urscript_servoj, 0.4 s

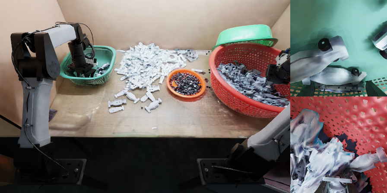R joints -39 115 86 -36 0 -15, 369 -609 69, 32 -26 -91, -43 -90 11, 24. L joints -2 145 127 -88 -2 16, 423 306 18, -27 5 -96, -31 -95 4, 75. Camera -84 -11 549, 60 0 -80, 0 -100 0
servoj([-0.6788, 2.0058, 1.4966, -0.6315, 0.0029, -0.2615]) # right
rq_move(189) # right
servoj([-0.0278, 2.5346, 2.2172, -1.5282, -0.0425, 0.2844]) # left
rq_move(48) # left

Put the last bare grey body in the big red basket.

servoj([-0.6762, 1.9984, 1.4908, -0.6365, 0.0060, -0.2601]) # right
rq_move(127) # right
servoj([-0.0296, 2.5374, 2.2017, -1.5128, -0.0422, 0.2901]) # left
rq_move(50) # left
